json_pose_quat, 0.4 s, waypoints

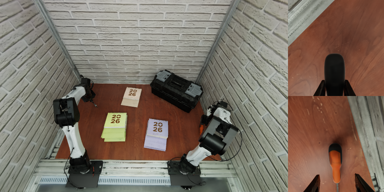R 262 -498 74, 16 -5 -99, -35 -94 -1, 55. L 499 410 68, 35 27 -90, 69 -72 5, 27. Camera -130 -50 876, 63 0 -77, 0 -100 1
{"right": {"position": [0.262, -0.498, 0.074], "rotation": [0.012, 0.980, -0.179, 0.085], "gripper": 0.055}, "left": {"position": [0.499, 0.410, 0.068], "rotation": [0.060, -0.902, -0.369, -0.217], "gripper": 0.027}}

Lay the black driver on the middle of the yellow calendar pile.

{"right": {"rotation": [0.012, 0.980, -0.179, 0.084]}, "left": {"position": [0.405, 0.280, 0.103], "rotation": [-0.006, -0.951, -0.200, -0.234], "gripper": 0.000}}
